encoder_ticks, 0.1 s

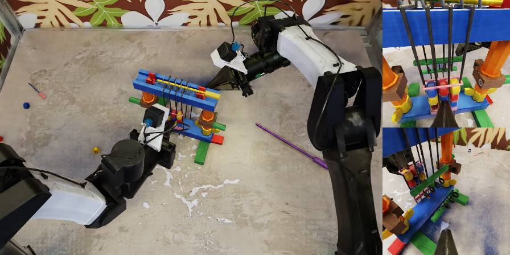R joints 12 147 128 -74 -66 -95, 440 -45 104, -23 88 -41, 97 25 1, 0. L joints -44 100 24 62 -17 -3, 331 52 106, 86 -45 -24, -46 -89 0, 0. Camera -6 -5 720, 48 1 -88, 1 -100 -1
2189,3718,3504,1210,1297,970,0,1550,3189,2323,2757,1859,2009,0

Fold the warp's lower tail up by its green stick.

2213,3726,3480,1271,1338,1004,0,1550,3189,2323,2757,1859,2009,0
